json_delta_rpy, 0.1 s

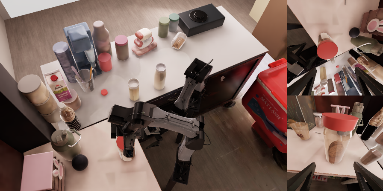R 233 188 110, 71 64 -29, 68 -72 10, 92. L 302 256 287, 32 3 -95, 89 35 31, 92. Camera 125 590 1209, 14 -51 -85, -96 -26 0

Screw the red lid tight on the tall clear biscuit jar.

{"right": {"position": {"x": 1.2, "y": 4.3, "z": -9.0}, "rotation": {"roll": 2.9, "pitch": -1.4, "yaw": -0.8}}, "left": {"position": {"x": 1.1, "y": -4.5, "z": -10.2}, "rotation": {"roll": -0.2, "pitch": 2.7, "yaw": -0.5}}}
